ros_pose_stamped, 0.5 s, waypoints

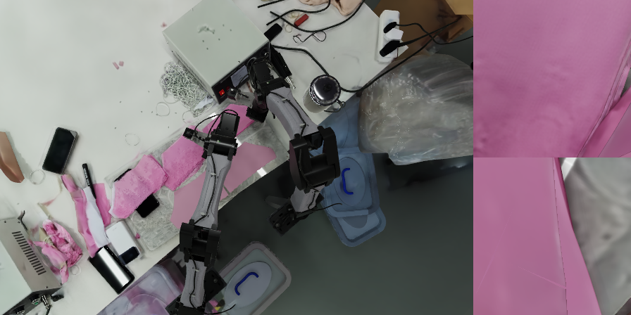R 363 -346 33, 15 8 -99, 47 -88 0, 9. L 365 -144 32, 33 12 -94, 44 -90 4, 9. Camera 193 -113 937, 9 -8 -99, -65 -76 0
right_pose: {position: {x: 0.3632, y: -0.3456, z: 0.0326}, orientation: {x: -0.966, y: -0.243, z: -0.084, w: 0.022}}
right_gripper: {position: 0.0088}
left_pose: {position: {x: 0.3646, y: -0.1444, z: 0.0324}, orientation: {x: -0.958, y: -0.224, z: -0.178, w: 0.019}}
left_gripper: {position: 0.0092}

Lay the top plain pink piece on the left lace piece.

right_pose: {position: {x: 0.3602, y: -0.3438, z: 0.0547}, orientation: {x: -0.966, y: -0.243, z: -0.079, w: 0.024}}
right_gripper: {position: 0.0000}
left_pose: {position: {x: 0.3659, y: -0.1443, z: 0.0534}, orientation: {x: -0.958, y: -0.224, z: -0.180, w: 0.022}}
left_gripper: {position: 0.0000}
